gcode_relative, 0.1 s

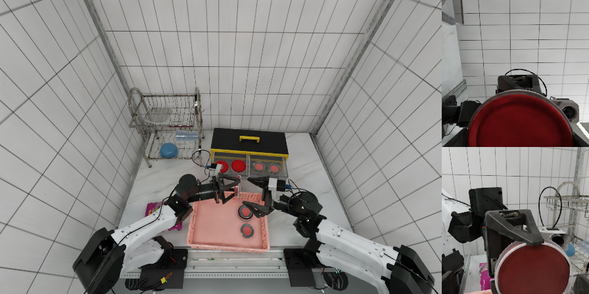R 165 -34 302, 28 94 21, 96 -28 -2, 92. L 191 3 284, 17 -99 3, 1 4 100, 81. Camera -124 68 886, 64 0 -77, 0 -100 0

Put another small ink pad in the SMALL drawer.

T1 G91 G1 X-1.2 Y-1.9 Z-18.7 A-4.3 B2.6 C-0.9 S76.7
T2 G91 G1 X13.8 Y-3.8 Z-4.7 A5.9 B-4.7 C0.8 S70.9
